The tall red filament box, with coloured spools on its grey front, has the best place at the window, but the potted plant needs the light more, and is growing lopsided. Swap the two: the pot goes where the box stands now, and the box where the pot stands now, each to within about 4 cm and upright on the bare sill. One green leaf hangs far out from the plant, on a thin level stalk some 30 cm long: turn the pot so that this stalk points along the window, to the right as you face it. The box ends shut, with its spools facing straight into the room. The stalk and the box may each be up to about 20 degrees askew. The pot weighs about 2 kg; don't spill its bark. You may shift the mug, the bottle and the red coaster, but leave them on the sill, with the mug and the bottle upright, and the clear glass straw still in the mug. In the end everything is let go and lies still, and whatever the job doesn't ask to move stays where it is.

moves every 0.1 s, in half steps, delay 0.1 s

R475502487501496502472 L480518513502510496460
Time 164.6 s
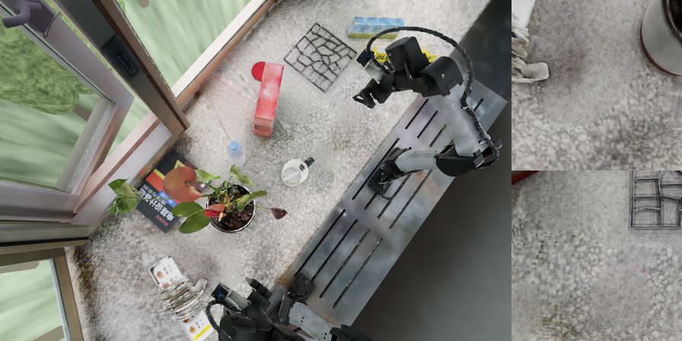C579 R584713357459587528562504578093 L486717209460587530561501579094

R452504476503492505472 L459536524506520491460
R433506469503490508485 L443550537509528487460
R427510468503492508500 L434554545512532485460
R429510472504496509500 L433550550514536489461
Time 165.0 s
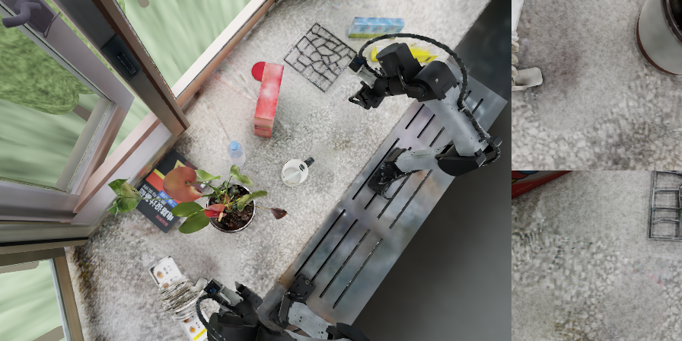C579 R575714352455585525556505583065 L480724212469589533567496574026

R428510473504496509500 L439544549516536492480
R426512476504496509500 L441540549519536493500
R423510476505496508500 L443546551520538490500
R424510478505496508500 L447546551519536488500
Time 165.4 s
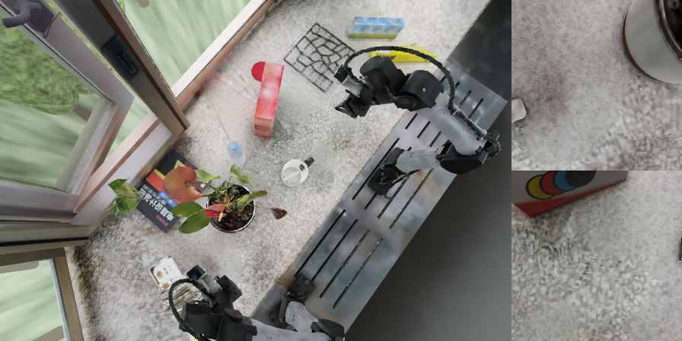C579 R564715346449583524551506586065 L470733218482589542577487562002

R422510474505496508500 L450546551520538490500
R420510475505496508500 L451540553522538493500
R426510476505496508500 L456530550521536496500
R423510476505496511500 L460530552523536495500
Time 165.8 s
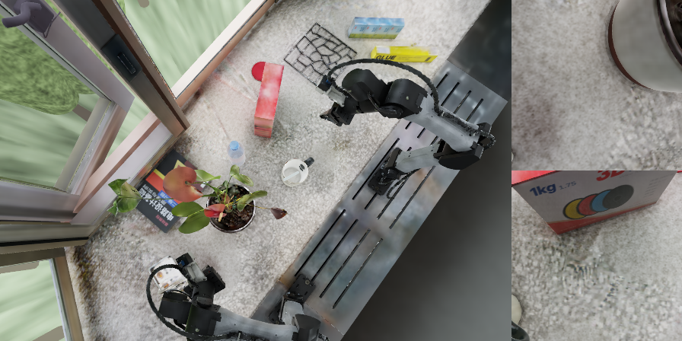C579 R552717340446581521545507589065 L462743224497588548585477547002

R420506475506496513500 L464532554525538494500
R423504476506496513500 L471530552525536494500
R419506474506494510500 L478536555525536494500
R416504473506494510500 L483536559526538493500
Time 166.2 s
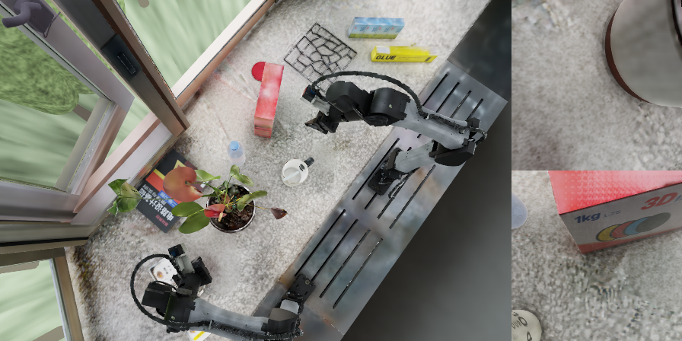C579 R541719335442579520540507591065 L456751229507584554590471532002

R420496475506494513500 L487530558525536494500
R416490473508494516500 L490534559526536493500
R415488471506494517500 L498536556528536492500
R418486472506494517500 L501532554527534490500
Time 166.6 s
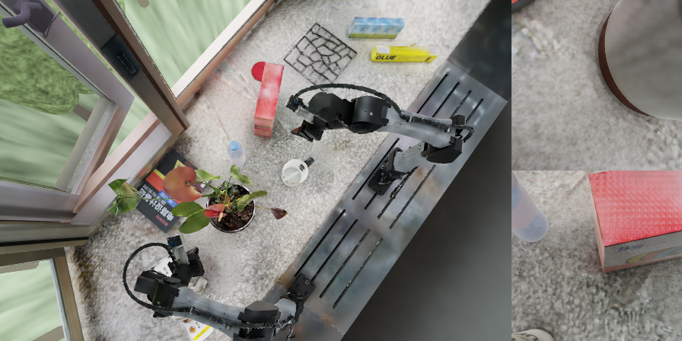C579 R529721329438577518535506594065 L452759236519579558594468514002

R415488471506492517500 L508534554527534490500
R412490471508492516500 L515534557528536489500
R418488472507492515500 L519530552526534488500
R413490468507492515500 L522532553527532487500
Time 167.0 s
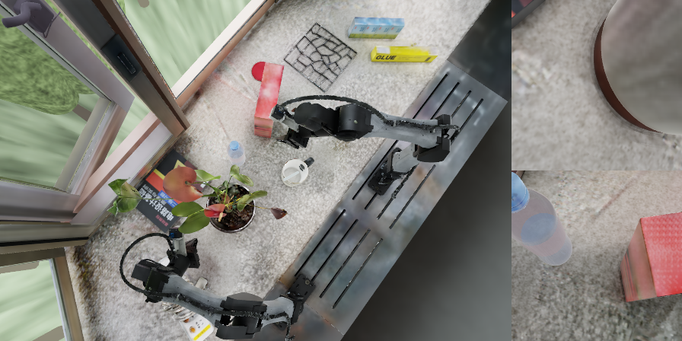C579 R517722324434573515529506596065 L451767243530574561594467494002

R417492470507492515500 L527530549526530485500
R422490471507492515500 L526526545526528485500
R443490482506494513500 L524512534520520487500
R451488484505496511500 L524504527517516486500
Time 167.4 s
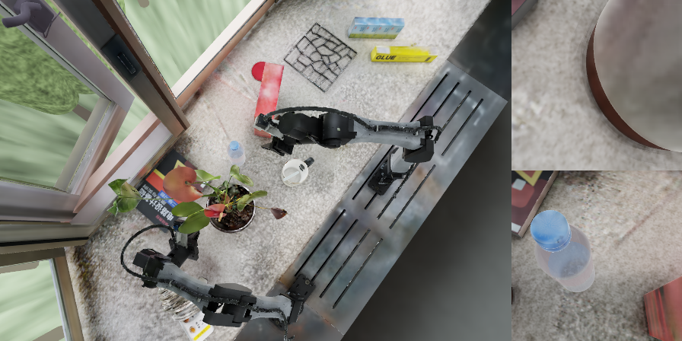C579 R507723319430571513524506597065 L452774248539568562592467478002

R455486486505496511500 L524496523515512486500
R454486484506496510500 L521496522515510486500
R459492484505494508500 L525500520513510482500
R464494488505496508500 L525500517510508482500
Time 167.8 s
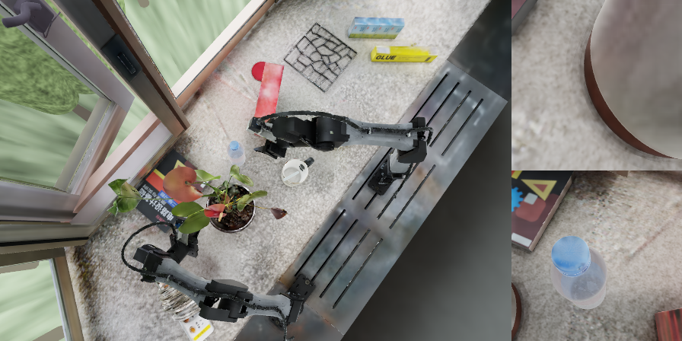C579 R502723317428568512522506597065 L452775250542566562591470471002

R467494490504496507500 L524498515510506482500
R470492491504496507500 L525496513508504483500
R470490491504496507500 L523496514508504483500
R471492488504496507500 L521496515507504481500
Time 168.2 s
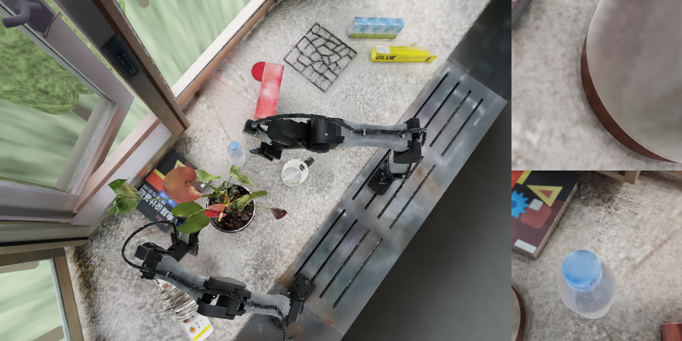C579 R499723316427568512521506598065 L453777251544565562590470468002

R476494489506496506500 L523496514507504481500
R480494491506496506500 L524494511507502481500
R485494495505498504500 L524492508504500481500
R486494497503498505500 L523490507504500481500
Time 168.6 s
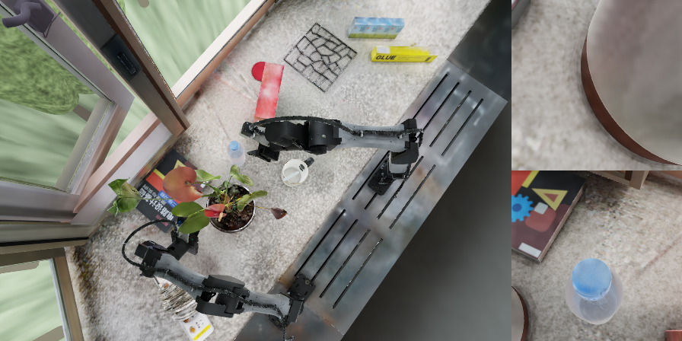C579 R497723315427567511520506598065 L453778252545564562589471465002

R487494499503500505500 L523490507504498481500
R487494499 L522490508504498481500
R489496498 L520492506504500483500
R492498498 L515494502501500487500
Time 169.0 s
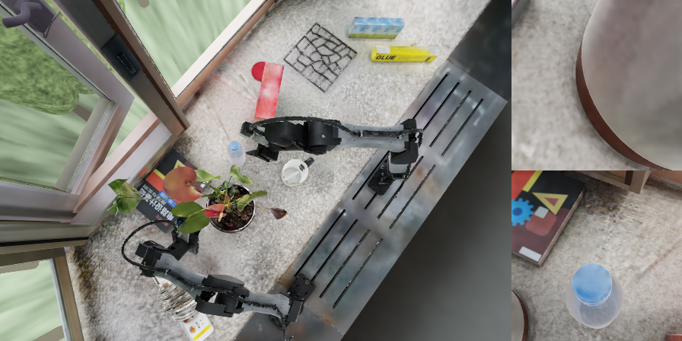C579 R496723315426566511520505598065 L454777252548561563588467465002

R497496499 L510494501500500493500
L504494500
hold
hold
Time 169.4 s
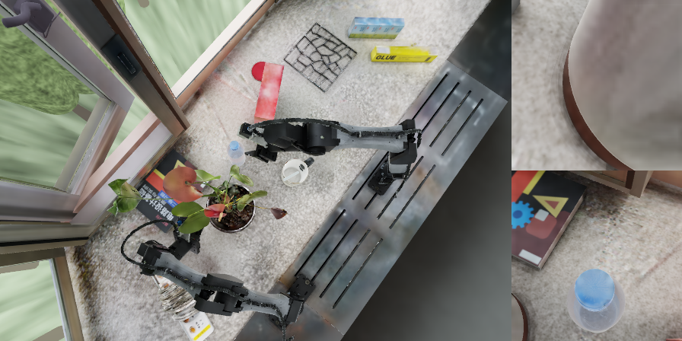C579 R496723314425565512519504598065 L456776253550558564586463465002

hold
hold
R483520504
R466540505
R453558509
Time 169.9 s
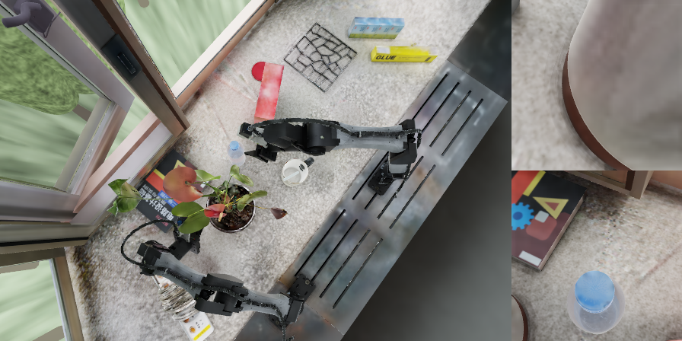C579 R494723315425565512519505598065 L456776253550558564586463465002

R452566510
R462552510
R468534509
R474520507
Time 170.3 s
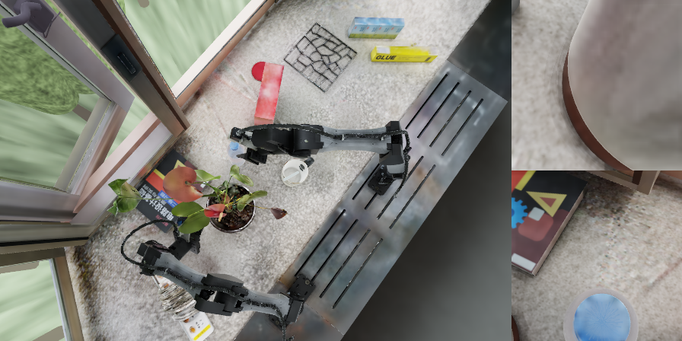C579 R488734315426566512519504598065 L455776253550558564586463465002

R477518508
R481516507
R484518505
R485518507
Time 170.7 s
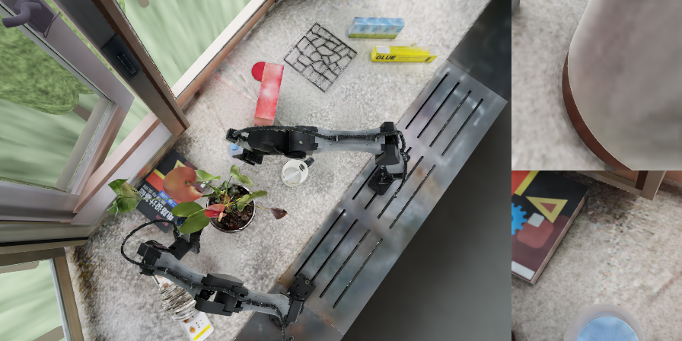C579 R485735315425565512519504598065 L455776253550558564586463465002

R485520507
R485522507
R488520508
R491516508
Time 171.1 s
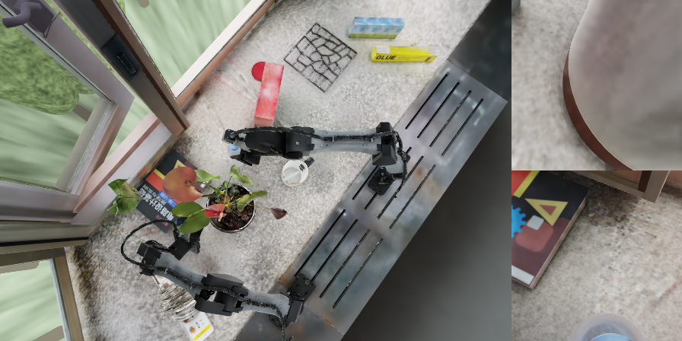C579 R483738315425565512519504598065 L455776253550559564586464465002

R495510508
R495506508
R498506508
R498508508
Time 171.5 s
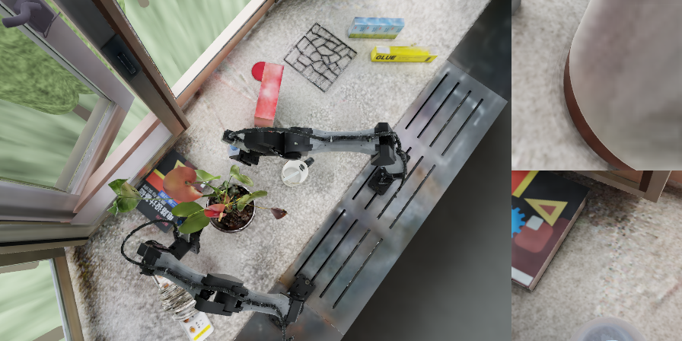C579 R482738315425565512519504598065 L455776253550559563586464465002

R500510507
R500508507
R499506503
R502504499
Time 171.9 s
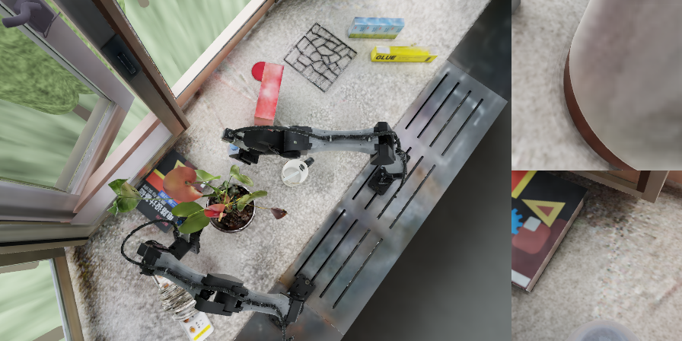C579 R482738316425565512519504598065 L455776252550559563586464465002

hold
hold
hold
hold
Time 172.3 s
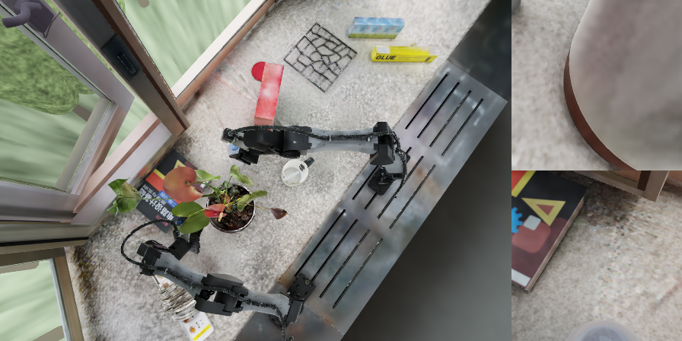C579 R482739316425565511519505598065 L455776252550559563586464465002

hold
R502500499502498499460
R502500499502500499460
R502500499500500500460
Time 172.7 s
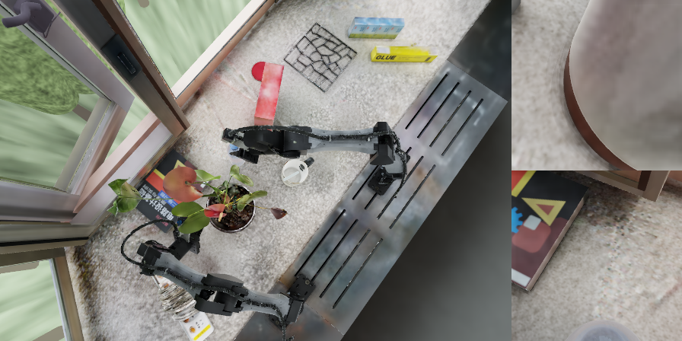C579 R482739316425565512519504598030 L455776252550559563586464465002

R502500499500500500470
R502502499500500500470
R502500499500500500470
hold
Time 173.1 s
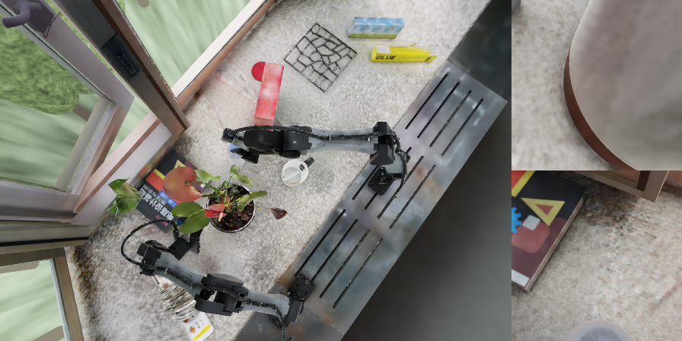C579 R482739316425565512519504598030 L455776252550559563586464465002

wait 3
R502490499
R502482499
R502468499
R502456499
R498444501
R492436503
R489440502501500509490
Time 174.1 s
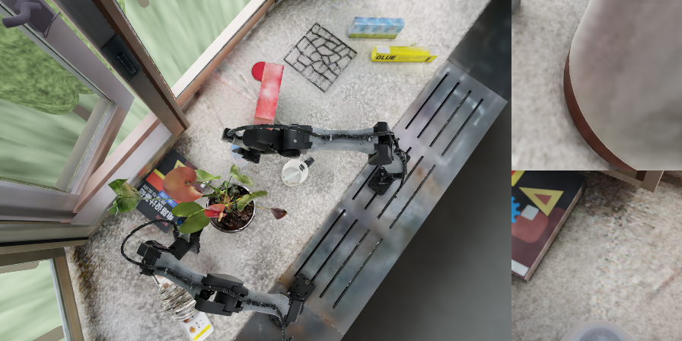C579 R483737316428569511519504598030 L455776252550559563586464465002

R488448500500500512490
R488460500499500510490
R488466500501500509490
R487462501500500512490
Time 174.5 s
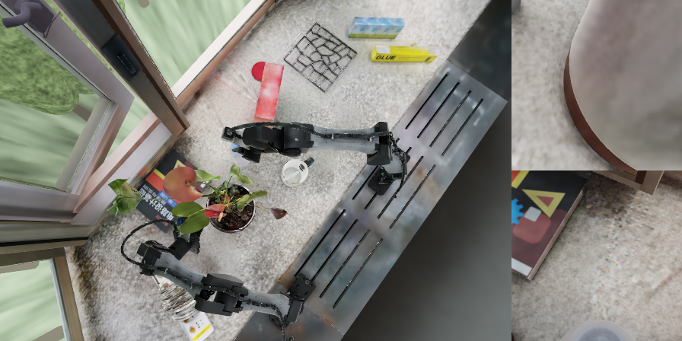C579 R484736316429570511519504598030 L455776252550559563586464465002

R484458501501500513490
R485458503501500513490
R487466501500500512490
R491480501501500509490
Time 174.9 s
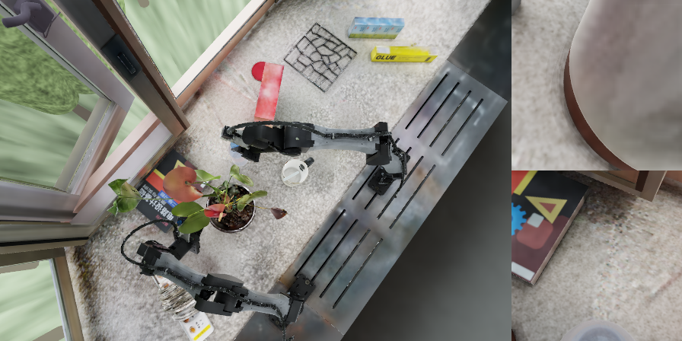C579 R483731316427567511518504598030 L455776252550559563587464465002

R496494500
R497498499
R498500501
hold
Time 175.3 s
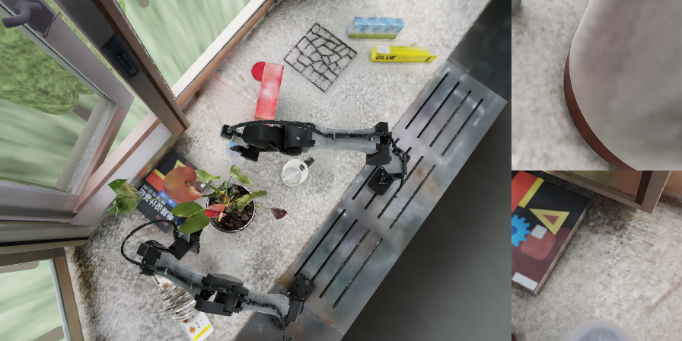C579 R482730316425565511518505598030 L455776252550559563587464465002

R504502502
R503500501
R504496500
R503492501
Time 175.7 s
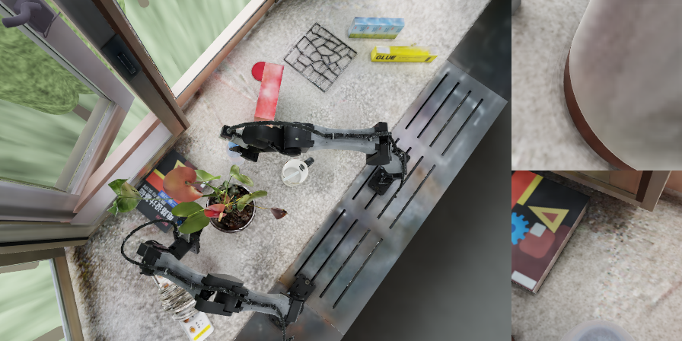C579 R482732316425566511518504598030 L455776252550559563587464465002

R503492501
R503492501
R503490501
R503492501
R503490501
R503490501
R503490501
R503490501
R524490501500506500490
R546492501500510500490
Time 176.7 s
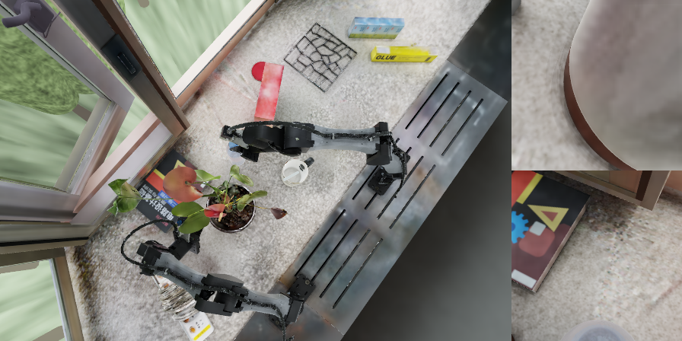C579 R482732316425566511518504598030 L455776252550559563587464465002

R571494504500516500490
R582492509499520503490
R558490508500518504490
R555490508500518507490
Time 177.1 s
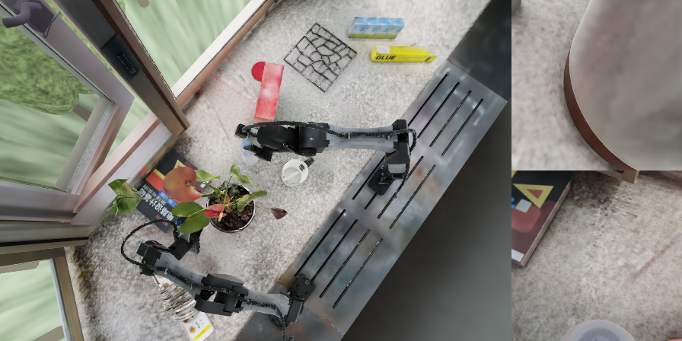C579 R497731317428568516525503597030 L455776252550559563587464465002

R555496508499520506490
R563508509499520503490
R570506517500520500490
R572502523499520503490
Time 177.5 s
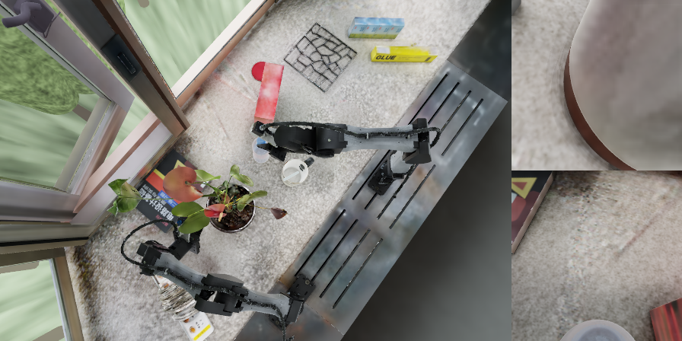C579 R507730318428566522532503595030 L455776252550559563587464465002

R566502524499520503490
R568504535498520501490 L505500504
R566508541500522500490 L513500509
R564512547499520498490 L515502512
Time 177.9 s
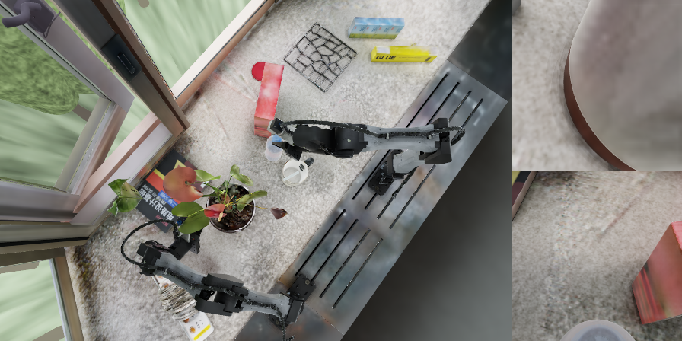C579 R520728320428565525537505593030 L455776253550559563587464465002

R564514556501522497490 L520504513
R565514561501520497490 L520508513
R560518557500518496490 L518510510
R561518558500516496490 L516508511
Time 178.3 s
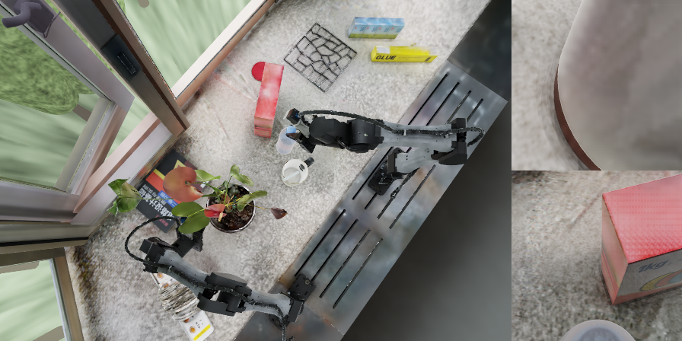C579 R531728328430564532545505589030 L459775255550560562586464465002

R561516558500514496490 L516506511
R558520550500512493490 L516506511
R558520550500510493490 L519506511
R560522549497508492490 L519506511
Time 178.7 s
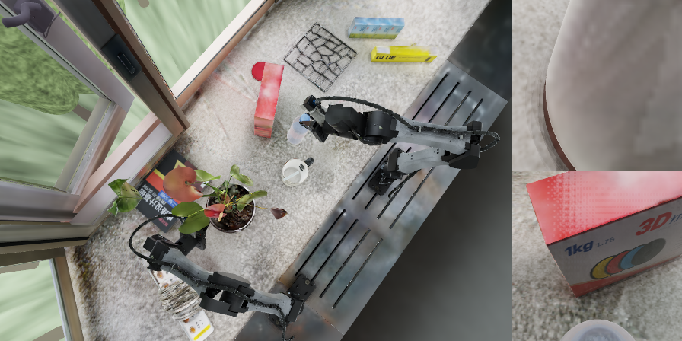C579 R542727337432562539553505585030 L461775256550560562587465465002

R559526548496508491490 L519506511
R560526549496508491490 L519504511
R559526548496506491490 L526504514
R557530544495506489490 L530504517504500495500
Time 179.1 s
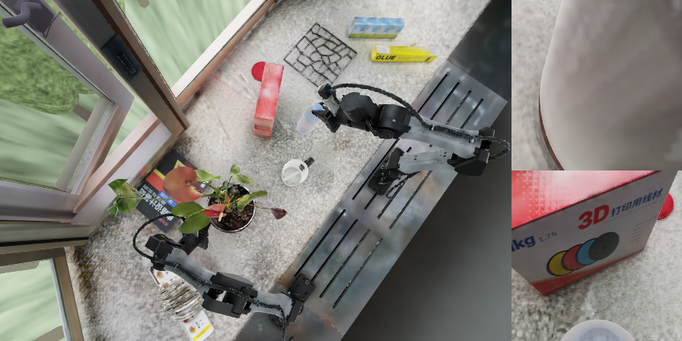C579 R552726346434561544559505581030 L462776256548561563588467466002

R558530546495506489490 L535504518503500493500
R556530547494508490490 L542504521502502492500
R552532545492506488490 L543506520502502489500
R555532548491508489490 L546506520501502487500
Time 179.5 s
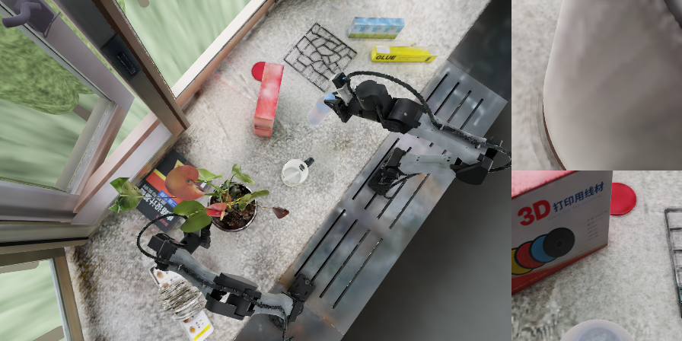C579 R563726355438561550565504576030 L464776258546562564589469466002

R553532549492508491490 L545506519501502487505
R551532546490508492490 L544504517501502487505
R550532549490508492490 L544504517501502487500
R550530551491508494490 L547504517501502487500
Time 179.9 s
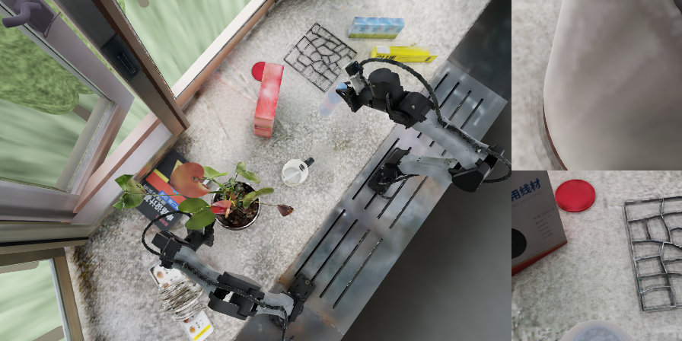C579 R573727364443561555572503570030 L467776259546562563589469466003

R545530547491508494490 L547504517501502487500
R543530548491508494490 L550504518501502487500
R536528548490506495490 L550504518503502486500
R522528538491504497490 L546502516503502486500
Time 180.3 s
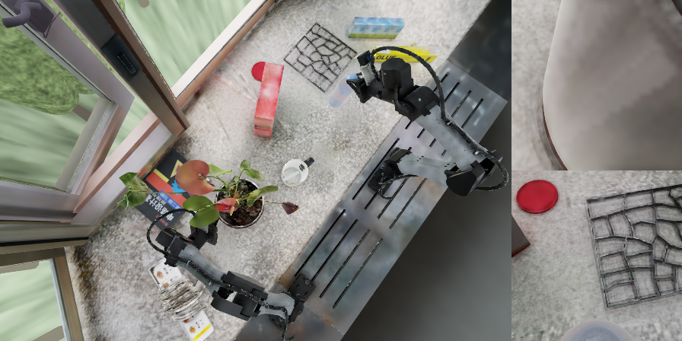C579 R583727372449562560577503563030 L470776260546563563589469466003

R515530535491502497490 L547502517503500486500
R509528532492500498490 L548502519503500486500
R503526527490500499490 L544502517504500488500
R500532526492500498490 L545502519504502488500
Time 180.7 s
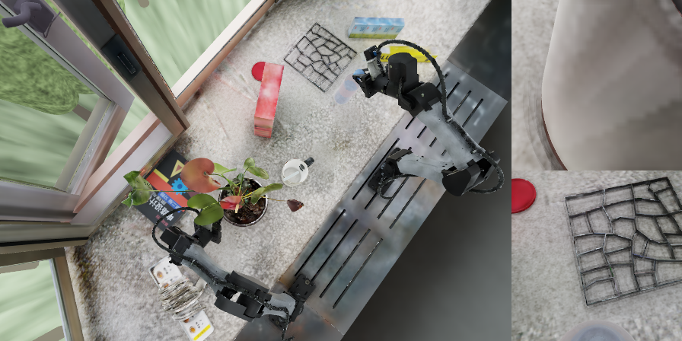C579 R587729376452563561580502560030 L473776261546563563589469467003

R495538522493498500490 L548502519504502488500
R493536519493498500490 L541502516504502488500
R494542516492498498490 L544502517503502486500
R491542513490498499490 L543504515503502486500
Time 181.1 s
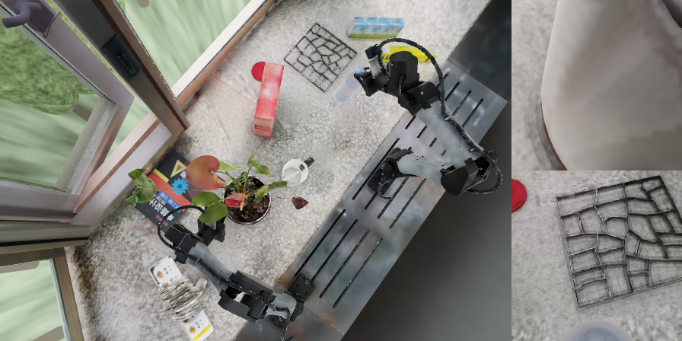C579 R588731377452563562580502560030 L476776263546563563589469467003

R491542513490498499490 L545504514503502486500
R491544513490498499490 L539504513504502488500
R490544511493498500490 L535502511504502488500
R490546511493498500490 L530502509504502488500
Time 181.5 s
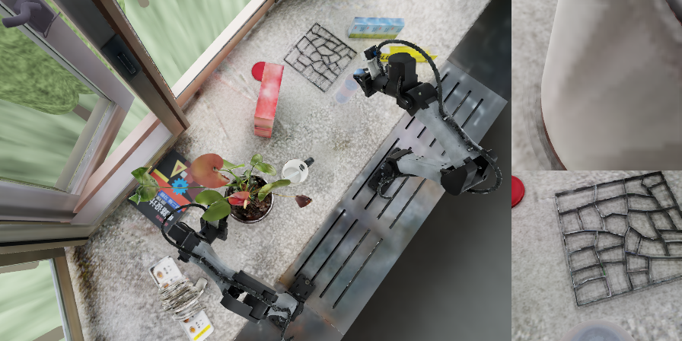C579 R588733378453563562580502560030 L478776264546563563589469467003

R490540511493498500490 L529504508504502488500
R490530511493498500490 L527504509504502488500
R490520511493498500490 L527504509504504488500
R490520511493498500490 L526502507502504489500
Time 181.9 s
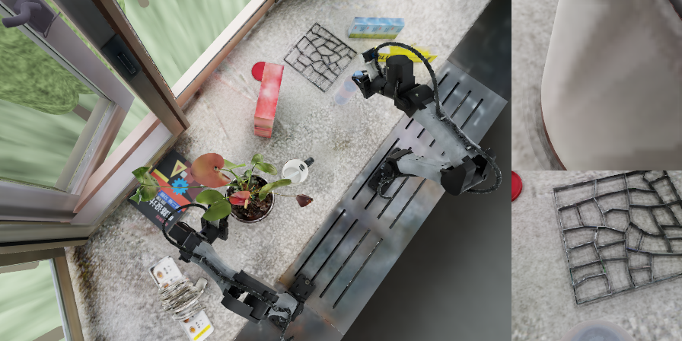C579 R588736378453563562580502560030 L479776264546562564589468467003

R491522508493498500490 L522502505502502489500
R491524508493498500490 L515502502501500490500
R493520507493498500490 L506502498500500493500
R496514505494498499490 L501504497
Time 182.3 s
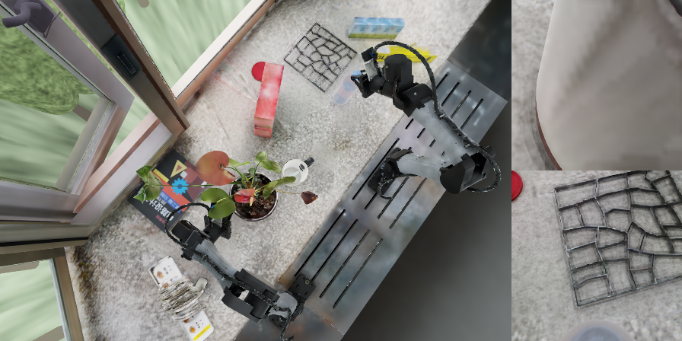C579 R587738379452564560580503560030 L481775265549559564587466465003

R498506501 L498504497
L498504497
L498504497
L496504498
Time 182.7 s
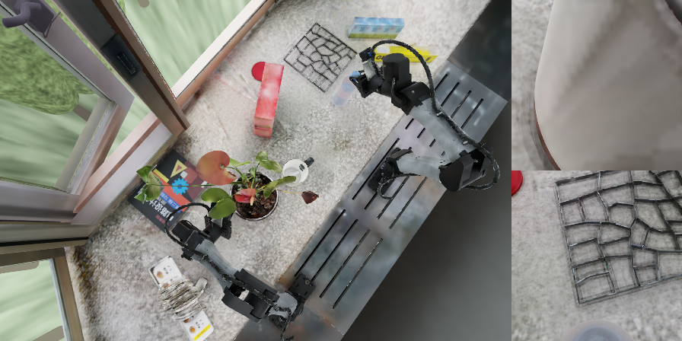C579 R587739379452565559580504560030 L482775265550559564587465465003

L494506499
L494504499
L494504499
L494504499
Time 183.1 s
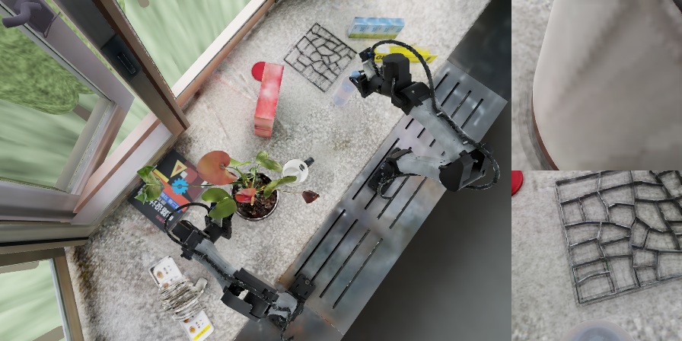C579 R587739379452565559580504560030 L482775265551558564586463465003

L494504499
R500498500500500500540 L480496484498500504529
R500496500500500500540 L467488471498498504529
R500498500500500500540 L483476447489492502516
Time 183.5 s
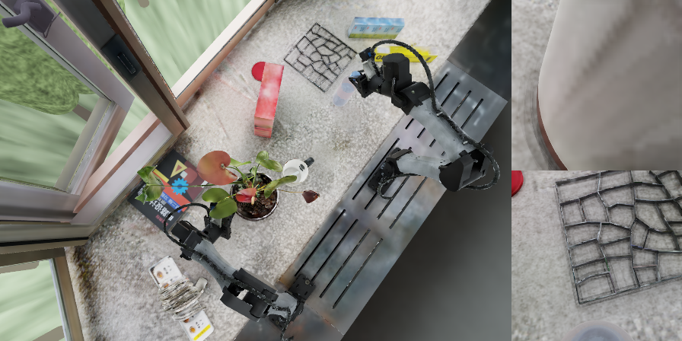C579 R586737380451563560579503561067 L480775264550558564586463465032

R505512492494500499526 L501468428482484502500
R509514485491500497521 L521464418476478503500
R513506482491500497509 L534454416472474508500
R513500482492502495500 L530458431473476510500
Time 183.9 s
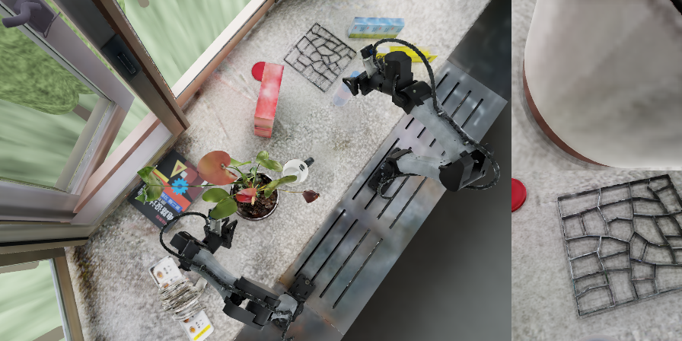C579 R586736380451563560579504561092 L484770254548561563587457475032

R513490482493502497500 L530466431470474509500
R513484480495502496500 L530474428467470507500
R513488480493502497500 L528482432468470506500
R512482478492502495500 L529476434468464509500
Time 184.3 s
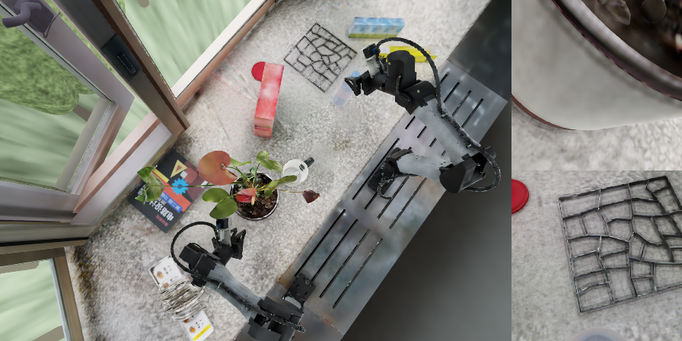C579 R587731379450562561579504561092 L492764246541568560589455489032

R508478476491502494500 L533474436465458508500
R491476475486506490500 L536474441465452508500
R474482471483510485500 L534474450466448510500
R456498471477514479500 L528480466466444510500
